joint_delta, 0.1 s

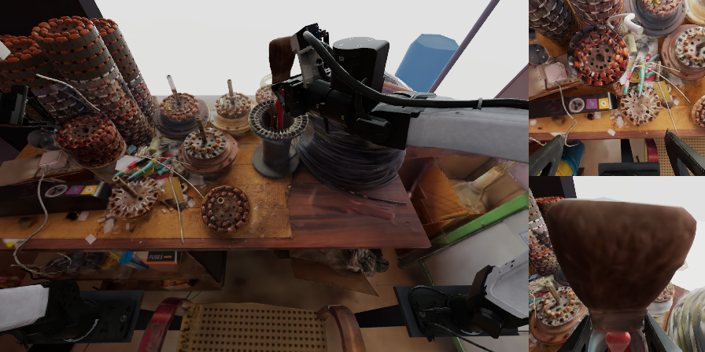R joints 45 102 80 8 11 2, 420 -30 279, 81 54 -23, 56 -83 1, 47. L joints 11 77 99 -84 6 12, 275 440 304, 48 0 -88, -3 -100 -2, 92. Camera -26 24 549, 59 -1 -81, -1 -100 1

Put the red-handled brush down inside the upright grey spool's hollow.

R497520446546497501456
